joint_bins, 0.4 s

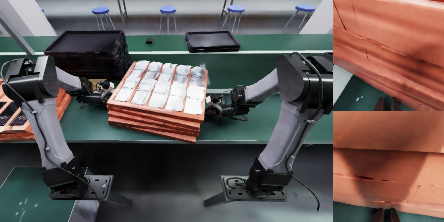R joints -4 116 52 -23 -66 -87, 315 -174 16, 10 91 -40, 99 -10 0, 9. L joints 14 131 77 -32 69 86, 418 255 11, 24 -90 -36, -97 -26 1, 9. Camera -84 -8 561, 61 1 -79, 1 -100 -1

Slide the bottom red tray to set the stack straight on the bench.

125 124 129 130 113 129 25 128 123 119 133 135 128 24
